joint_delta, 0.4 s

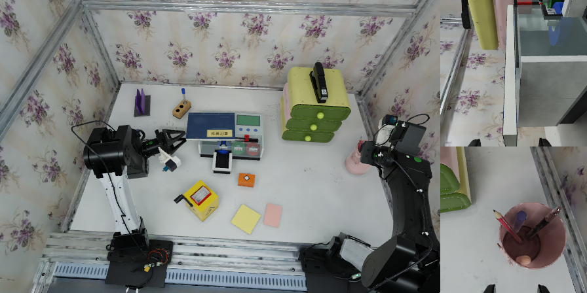R joints -21 65 54 -37 -1 -9, 302 -416 191, 64 -22 -73, -23 -97 9, 28. L joints 11 122 38 82 75 93, 386 210 99, 44 -90 0, 0 0 -100, 40. Camera -157 49 885, 54 2 -84, 5 -100 1

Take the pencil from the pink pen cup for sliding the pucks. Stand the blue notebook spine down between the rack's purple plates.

R634665609470701572501 L432518546485418488501
